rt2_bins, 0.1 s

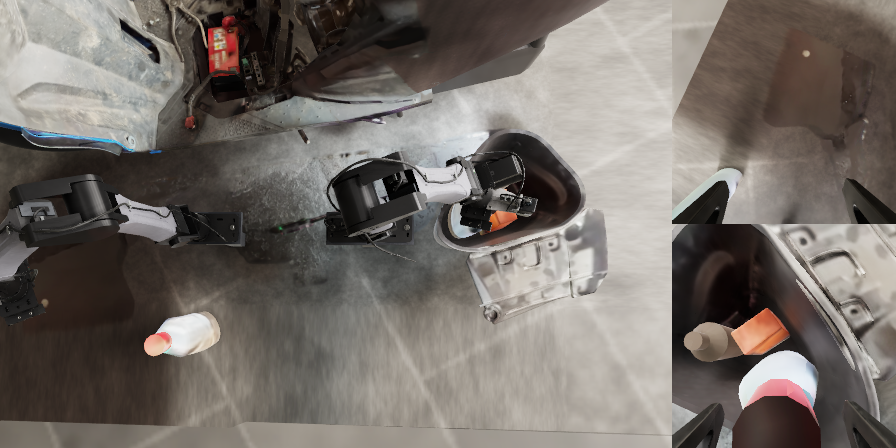R 49 -491 347, -13 -47 -87, -96 28 -1, 86. L -164 560 442, -19 40 -90, 91 42 0, 84. Camera -122 -204 1362, 13 7 -99, 1 -100 -7

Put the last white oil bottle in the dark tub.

0 127 132 132 131 129 128 20 128 128 128 128 128 128 19
